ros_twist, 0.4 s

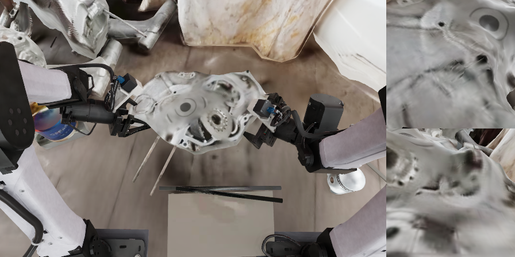R 341 -116 99, 55 72 -41, 83 -48 28, 92. L 335 163 84, 13 -82 -55, -87 -36 34, 59. Camera 62 27 684, 37 0 -93, 1 -100 0

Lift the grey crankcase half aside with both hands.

right_twist: {linear: {x: -0.024, y: 0.044, z: 0.007}, angular: {x: 0.00, y: 0.01, z: 0.15}}
right_gripper: {position: 0.092}
left_twist: {linear: {x: -0.057, y: 0.041, z: 0.011}, angular: {x: -0.01, y: 0.01, z: 0.16}}
left_gripper: {position: 0.057}
